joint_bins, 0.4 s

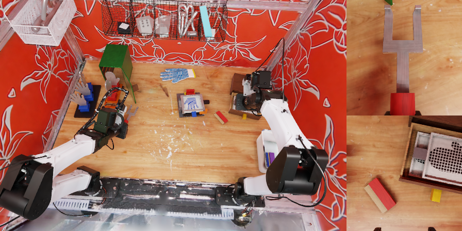R joints -1 84 68 -44 0 -1, 366 -307 169, 50 0 -87, 1 -100 1, 40. L joints -17 65 22 -6 -1 -2, 279 225 59, 63 -17 -75, -25 -97 0, 20. Camera -118 -13 857, 50 1 -86, 6 -100 2

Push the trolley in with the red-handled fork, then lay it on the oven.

128 128 128 128 128 128 111 192 85 104 130 147 149 0
